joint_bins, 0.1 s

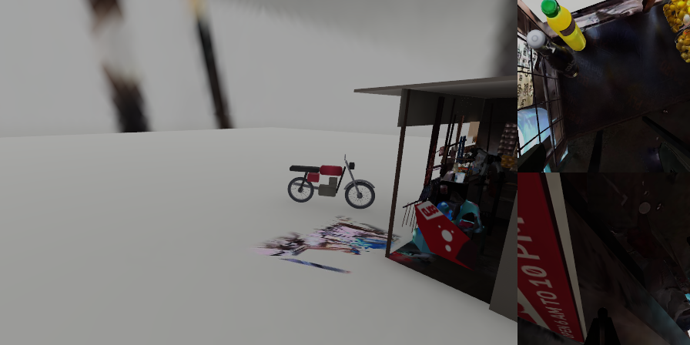R joints -31 129 95 -51 -18 80, 406 -417 5, 23 21 -95, -92 37 -14, 6. L joints -17 78 99 -85 -8 -13, 274 171 300, 46 1 -89, -3 -100 -2, 92. Camera -2435 4673 1053, 92 -32 -22, -33 -95 0

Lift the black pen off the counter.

127 123 130 120 126 126 1 128 128 128 128 128 128 255
